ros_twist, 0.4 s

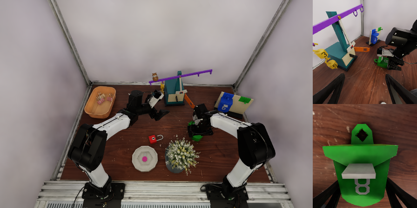R 309 -200 24, 14 2 -99, 13 -99 0, 85. L 388 17 200, 44 -84 -32, -89 -46 0, 90. Camera -147 63 894, 62 -1 -79, 0 -100 2

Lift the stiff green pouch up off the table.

right_twist: {linear: {x: 0.000, y: 0.000, z: -0.002}, angular: {x: 0.00, y: 0.00, z: 0.00}}
right_gripper: {position: 0.086}
left_twist: {linear: {x: 0.000, y: 0.000, z: 0.000}, angular: {x: 0.00, y: 0.00, z: 0.00}}
left_gripper: {position: 0.090}
